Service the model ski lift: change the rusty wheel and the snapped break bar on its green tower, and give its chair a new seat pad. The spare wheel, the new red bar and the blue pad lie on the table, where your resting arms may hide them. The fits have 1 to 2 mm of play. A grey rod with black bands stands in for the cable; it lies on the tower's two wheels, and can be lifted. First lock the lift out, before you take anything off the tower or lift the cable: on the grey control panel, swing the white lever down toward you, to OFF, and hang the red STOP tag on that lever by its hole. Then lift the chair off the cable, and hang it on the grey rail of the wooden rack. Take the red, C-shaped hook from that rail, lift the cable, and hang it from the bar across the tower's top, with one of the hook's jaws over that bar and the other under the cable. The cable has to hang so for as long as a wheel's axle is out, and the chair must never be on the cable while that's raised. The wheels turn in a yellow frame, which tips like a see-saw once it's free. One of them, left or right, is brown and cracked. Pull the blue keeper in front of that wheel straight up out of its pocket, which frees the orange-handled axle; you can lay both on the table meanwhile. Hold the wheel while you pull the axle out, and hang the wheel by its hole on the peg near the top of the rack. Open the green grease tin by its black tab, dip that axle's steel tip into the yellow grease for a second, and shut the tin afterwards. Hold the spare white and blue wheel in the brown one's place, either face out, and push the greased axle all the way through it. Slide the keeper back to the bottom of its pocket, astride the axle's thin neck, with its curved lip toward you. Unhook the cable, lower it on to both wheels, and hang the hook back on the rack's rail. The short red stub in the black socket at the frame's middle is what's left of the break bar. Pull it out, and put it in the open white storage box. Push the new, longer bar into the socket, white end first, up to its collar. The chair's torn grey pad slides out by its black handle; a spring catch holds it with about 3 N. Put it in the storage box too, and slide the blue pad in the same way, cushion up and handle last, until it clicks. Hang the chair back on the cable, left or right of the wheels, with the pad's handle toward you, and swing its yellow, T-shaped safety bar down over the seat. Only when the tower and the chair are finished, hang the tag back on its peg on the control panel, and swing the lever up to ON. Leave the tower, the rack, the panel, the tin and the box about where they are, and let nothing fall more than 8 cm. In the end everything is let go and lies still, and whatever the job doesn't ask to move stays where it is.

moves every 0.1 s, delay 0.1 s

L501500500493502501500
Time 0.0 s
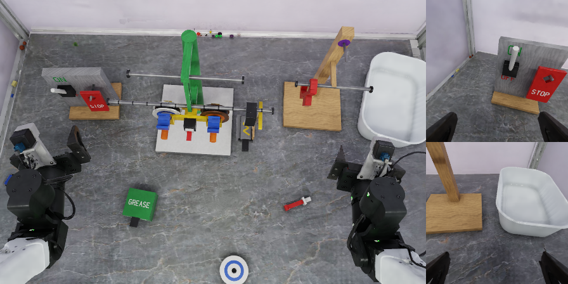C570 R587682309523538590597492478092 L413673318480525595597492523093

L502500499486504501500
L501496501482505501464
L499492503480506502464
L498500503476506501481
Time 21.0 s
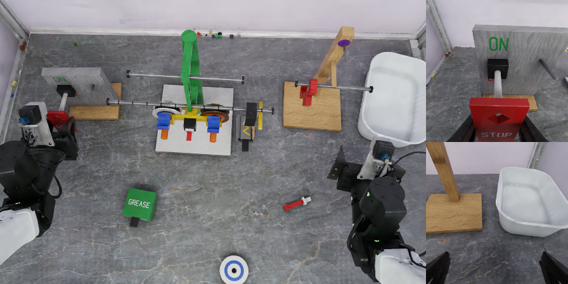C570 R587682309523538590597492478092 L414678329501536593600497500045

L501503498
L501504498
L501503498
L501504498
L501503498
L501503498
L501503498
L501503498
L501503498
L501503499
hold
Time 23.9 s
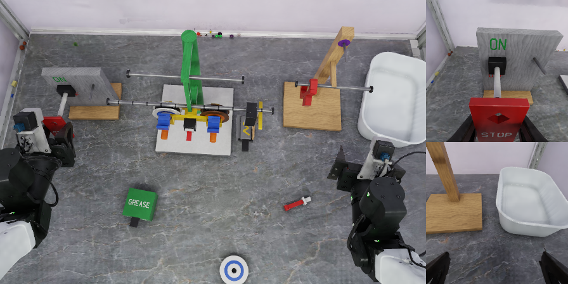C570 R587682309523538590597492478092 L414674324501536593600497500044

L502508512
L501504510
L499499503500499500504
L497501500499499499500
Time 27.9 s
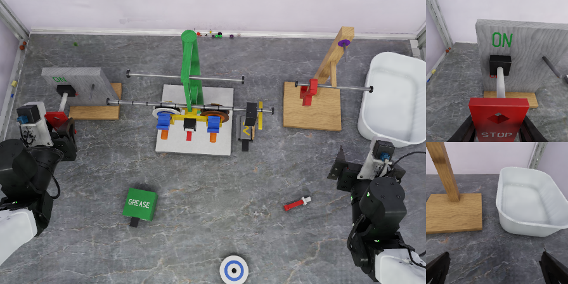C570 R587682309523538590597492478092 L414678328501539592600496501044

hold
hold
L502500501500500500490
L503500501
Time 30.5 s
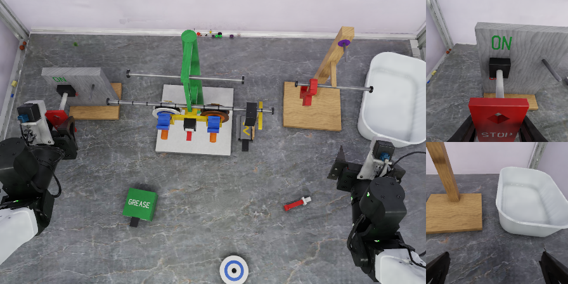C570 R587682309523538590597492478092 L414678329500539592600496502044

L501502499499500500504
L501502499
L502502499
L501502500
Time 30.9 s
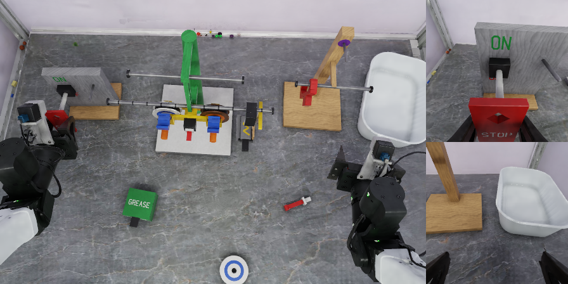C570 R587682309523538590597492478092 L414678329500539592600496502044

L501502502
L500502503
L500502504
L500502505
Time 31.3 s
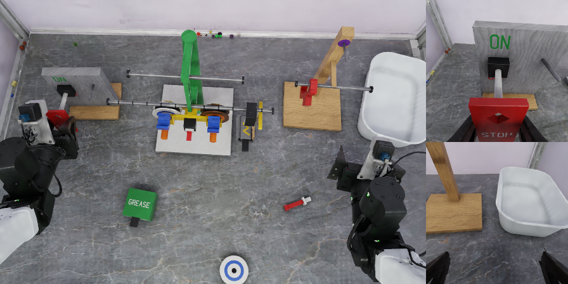C570 R587682309523538590597492478092 L414678329500539592600496501044

L500500500
L500500500
L500498499501500500490
L500498499
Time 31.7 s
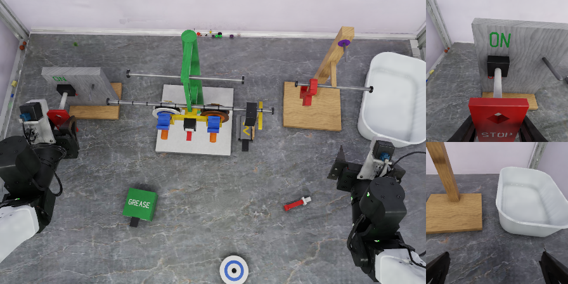C570 R587682309523538590597492478092 L414679330500540592600496501044

L500498500501500500504
L500498501
L500499502
L500499503
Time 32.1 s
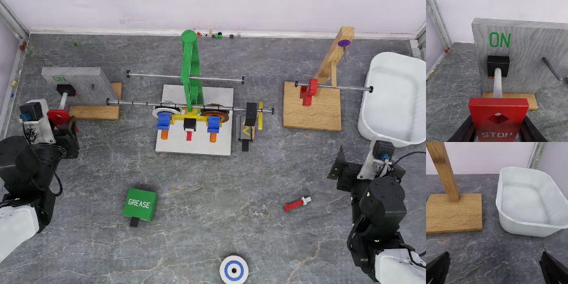C570 R587682309523538590597492478092 L414679330500540592600496501044

L499499506
L499498509
L499497511
L500497510
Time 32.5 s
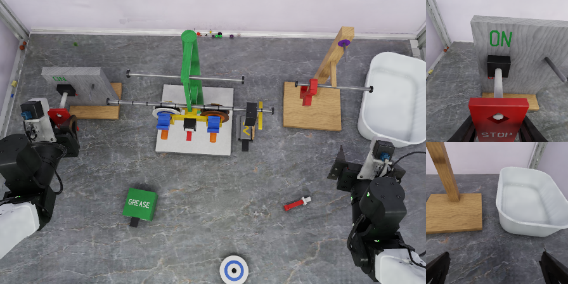C570 R587682309523538590597492478092 L414680331501540591600496501044

L500497508
L499498508
L499498510
L499498509
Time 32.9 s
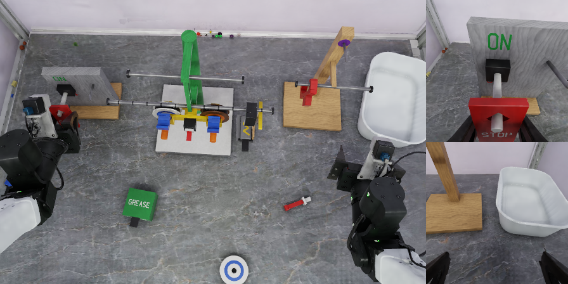C570 R587682309523538590597492478092 L415681334501541591600496501044

L499496507
L499496504
L499495502
L499496502
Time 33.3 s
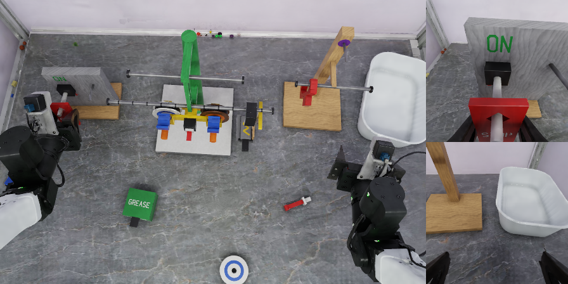C570 R587682309523538590597492478092 L415681335501541591600496501044

L499496502
L499496502
L499496502
L499496502
L499496502
L499497502
L499498501
hold
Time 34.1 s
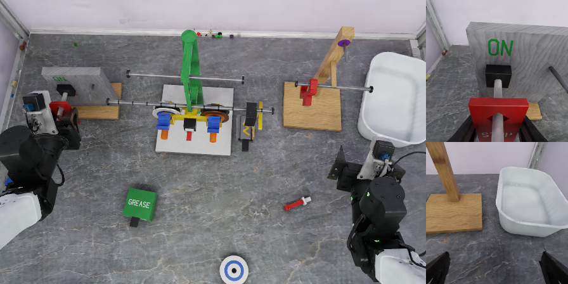C570 R587682309523538590597492478092 L414680335500539592600496501044

hold
R495488498500501502500 L501508496498500500500
R490476497501502504500 L502516492497500499500
R471467497502501505462 L501516492497500499523
R454463499503499505462 L501515492497500499523
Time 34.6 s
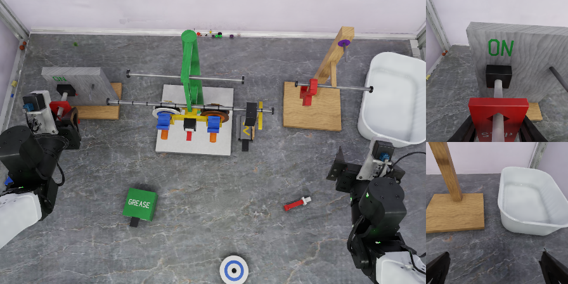C570 R584676309522536591597495478075 L414681335500539592600496501051

R443475498500498504480 L500503483499501500514
R443486496497500503500 L499493474502502501500
R446489495497502502500 L501503457497502501500
R446488496498503502500 L503508449495503501500
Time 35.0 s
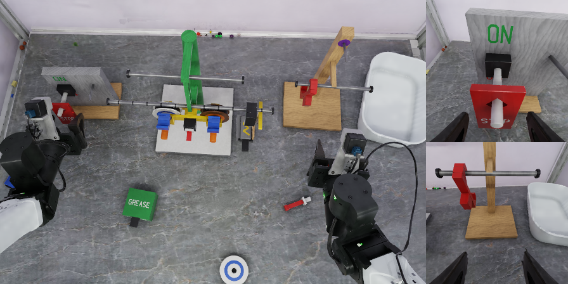C570 R561668310512535593599499488055 L415681329500540592600496502066

R447488497499503501500 L511512444489505500500
R447487497499503501500 L519516442484508499500
R445484497500502501500 L527497448486511500500
R443481498501501501500 L532484454487514501500
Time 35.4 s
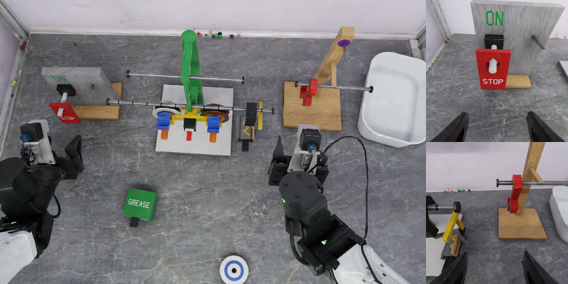C570 R539663310507535594600501492055 L417678315503544590600497498066

R445482501502500501500 L535483453486515501500
R449485504502499502500 L537488451484516501500
R471491515502501501500 L536487451484515501500
R490495525503502501500 L535485450484515502500
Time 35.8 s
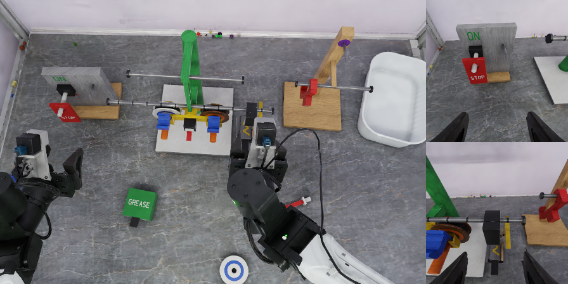C570 R520657312501532595600504498055 L426665304512546588599500486066

R502501528502502500500 L533480455487514502500
R505503530 L530478459489513503500
R502502527502501500500 L522487466491510502500
R499500524 L516495472491507503500
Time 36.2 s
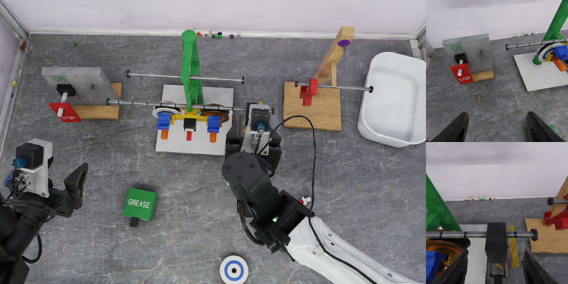C570 R522660320504532595600503494055 L434651295521548585597503474066

R497498516 L508506480492504502500
R497496510 L505510486493503502500
R498504500499500499500 L501510493494501500500
R498513495497500497500 L500509498496500499500
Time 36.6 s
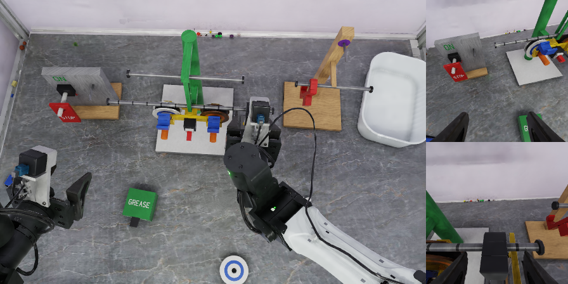C570 R522660323505531595600503494055 L436651291523552582596503471066

R498513495497500498500 L500506499497500499500
R501512496497501497500 L500504498
R501512497497501497500 L500502497
R501512497497501497500 L501501497
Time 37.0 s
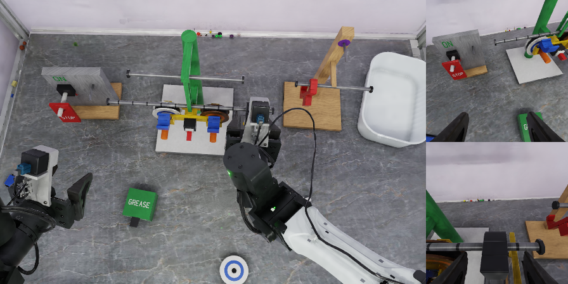C570 R522661323505532595600503494055 L436652291523553582596502471066

R501511497498501498500 L501501497
R501510497498501498500 L500501497
R501509497498501498500 L500501497
R501510497498501498500 L500500497
R501510497498501498500 L501500497
R501510497498501498500 L501501497
R501510497498501498500 L501500497
R501509497498501498500 L500500497
R501509497 L500500497
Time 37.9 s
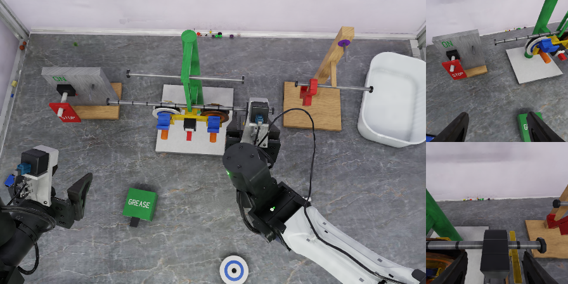C570 R522662323505533594600502494055 L436652291523553582596502472066

R502506498 L500501497
R502504499 L501500497
R502504499 L501500497
R502504499 L500500497
R502504499 L500501497
R502504499 L500500497
R502504499 L501501497
R502504499 L501500497
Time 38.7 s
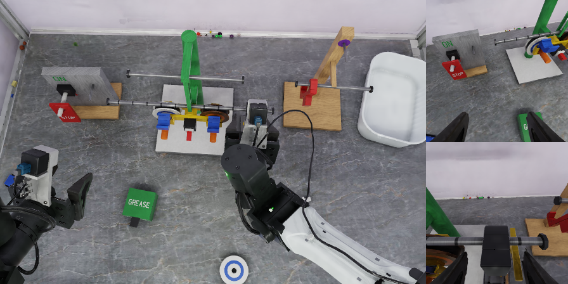C570 R522663322505533594600501494055 L436652291523553582596502472066

R501503499 L500500497
L500501497
L500501497
L501500497
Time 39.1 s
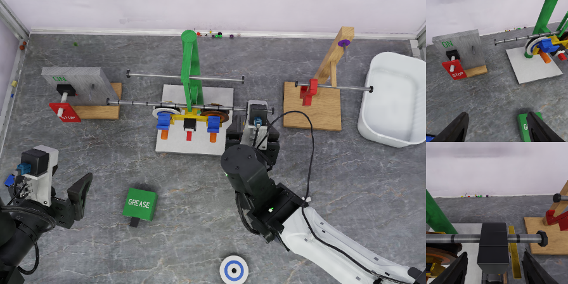C570 R522664322506534594600501493055 L436652291523553582596502472066

L501500497
R500499500500500500460 L501500497
R500499500500500500460 L500500497
R500499500500500500477 L500501497
R500499500500500500492 L500500497
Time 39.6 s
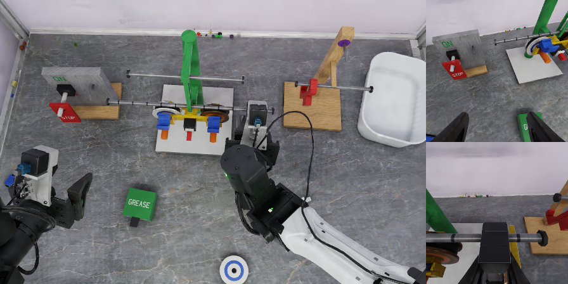C570 R522664322506534594600501493022 L436652291523553582596502472066

R500499500500500500492 L501500497
R501499500500500500492 L501501497
R501478501502500502490 L500500497
R500457501505501505490 L500500497
R502451497505502505490 L500501497
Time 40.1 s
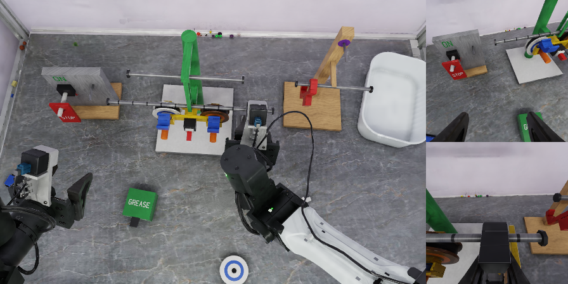C570 R522664322506535594600500493022 L436652291523553582596502472066

R503446493507503507490 L501501497
R503462479506502505490 L501501497
R503483467503502503490 L501500497
R503492460501499502490 L500500497
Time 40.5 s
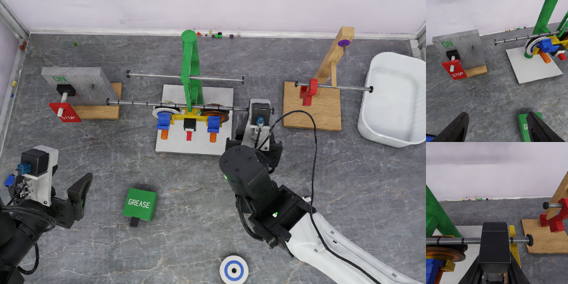C570 R522657316506534594600501493022 L436652291523553582596502472066

R505492459501497502490 L500501497
R525483471504497503490 L500501497
R544478481505498504490 L501500497
R558478492506498504490 L501501497
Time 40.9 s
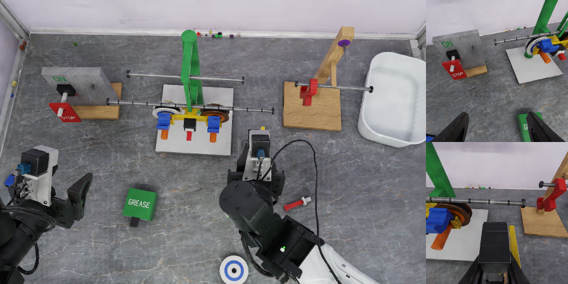C570 R527660303503537593600498497022 L436652291523553582596502472066

R560478500506497504490 L501501497
R556478509507495504490 L500501497
R552478514507493503490 L500500497
R550481524507493502490 L500501497
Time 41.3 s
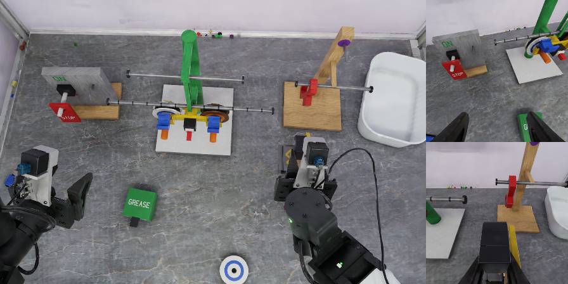C570 R551660303507537593600499493022 L436652291523553582596502472066

R547484530507493501490 L501500497
R546478538508495501490 L501500497
R545471544510497501490 L500501497
R528469547511496500490 L500501497
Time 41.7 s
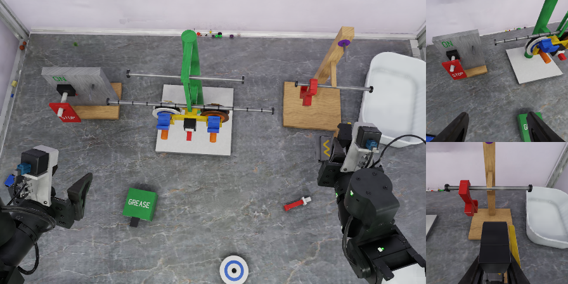C570 R573662311512540591599498487022 L436652291523553582596502472066

R511463548513494500490 L500500497
R497461543514493500490 L501501497
R495462537513494500490 L501501497
R497463526513495501490 L501500497
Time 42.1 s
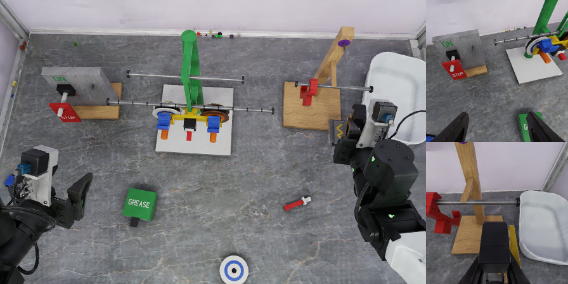C570 R576662322510540591599498489022 L436652291523553582596502472066

R499465517512497501490 L500500497
R497478507508498501490 L500501497
R494490501505498501490 L500501497
R495489501505499501490 L501501497
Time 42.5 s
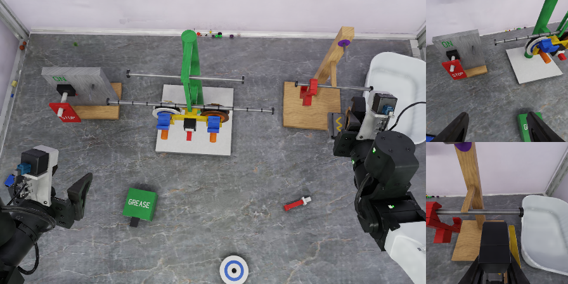C570 R577661324510539592599499490022 L436652291523553582596502472066

R497489502505499501490 L501501497
R498486503506499501490 L501501497
R499485504506499501490 L500500497
R499485504506499501490 L500501497
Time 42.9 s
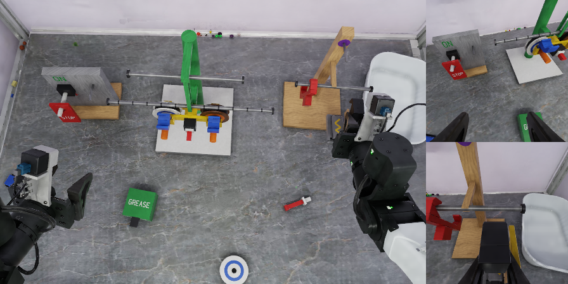C570 R576662323510540591599499490022 L436652291523553582596502472066

R499485504506499501490 L500501497
R498485504506499502490 L501501497
R499484504506499502490 L501501497
R498485504506499501490 L500500497
R499485504506499501490 L500501497
R498485504506499501490 L500501497
R499485504506499501490 L501501497
R499485504506499501490 L501501497
R498485504506499501490 L501501497
R498485504506499501490 L500501497
R499485504506499501490 L500501497
R499485504506499501490 L500500497
R499485504506499501490 L501500497
R498485504506499501490 L501501497
R498485504506499501490 L500501497
R499486503505499501490 L500501497
R499487503505499501490 L500501497
R499487503505499501490 L501500497
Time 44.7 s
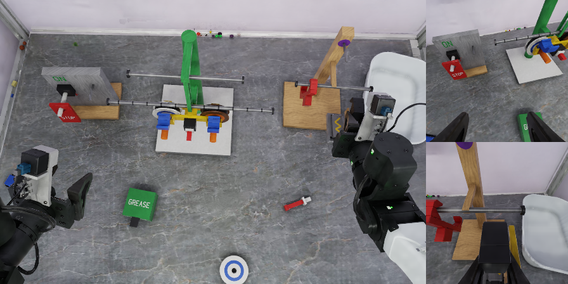C570 R576662324510539592599499490022 L436652291523553582596502472066

R499487503505499501490 L501500497
R499487503504499501490 L501501497
R497483513506499501490 L500501497
R494478523507498501490 L500501497
R499479531506499501490 L500501497
R505481534506500500490 L501500497
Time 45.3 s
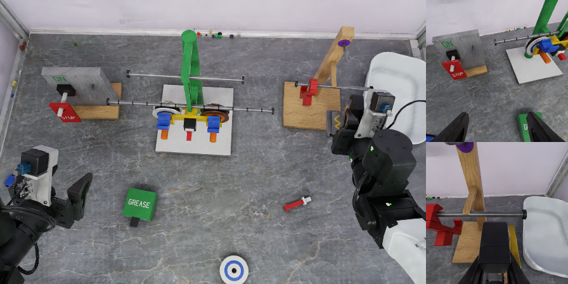C570 R576661328509538592600499490022 L436652291523553582596502472066

R506483532506500499490 L501501497
R507486531506500499490 L501501497
R504498520503499499490 L500501497
R502509510502498499490 L500501497
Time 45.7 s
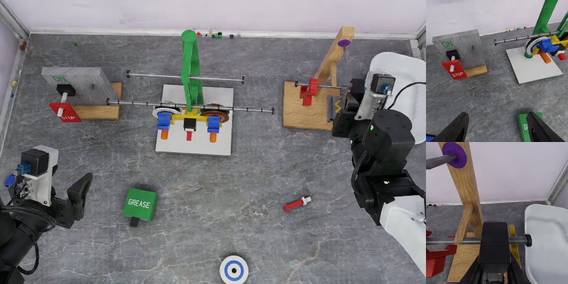C570 R578661335510536593599499489022 L436652291523553582596502472066

R502511503 L501501497
R502511501503499499490 L501502497
R502506501503499499490 L501501497
R503500502504499499490 L500502497
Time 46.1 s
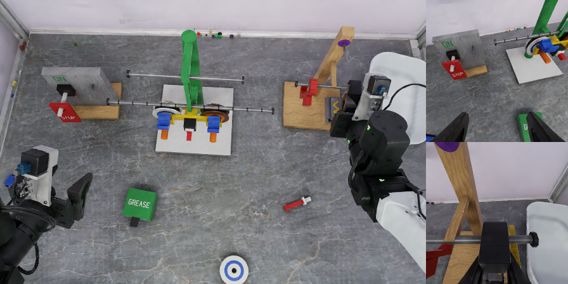C570 R578665335510536593599499490022 L436652291523553582596502472066

R502496502504499499490 L501502497
R502497502503499499490 L501502497
R497500501501499500490 L501502497
R493503500500499501490 L501502497
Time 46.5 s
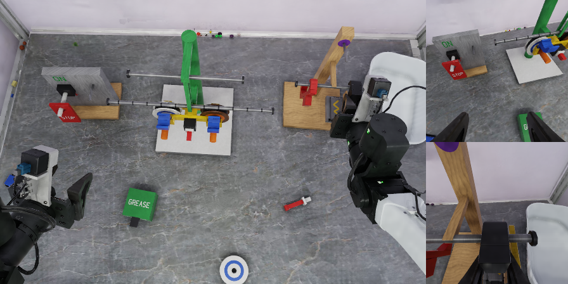C570 R578665335510535593599500490022 L436652291523553582596502472066

R494503500 L501502497
R496503500 L500502497
R497503500 L500502497
R498503500 L500502497
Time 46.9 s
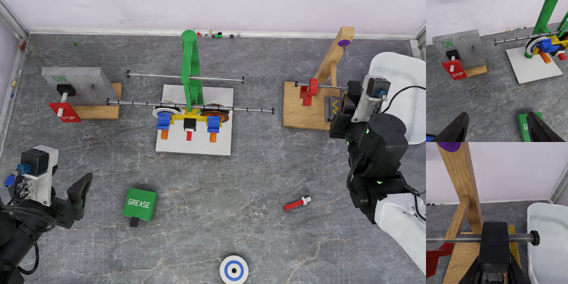C570 R577665335509535593600500490022 L436652291523553582596502472066

R498503500 L501502497
R498502501 L501502497
R498502501 L501502497
R498502501 L501502497
R498502501 L501502497
R498502501 L501503497
R499502501 L501503498
L501503498
L501503498
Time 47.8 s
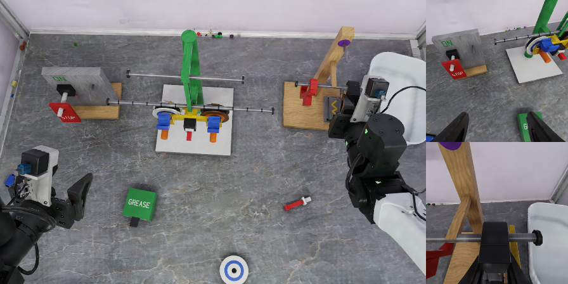C570 R577665335509535593599500490022 L436652291523553581596502472066

L501502498
L501503498
L501502498
L501502498
L501502498
L501502498
L501502498
L501502499
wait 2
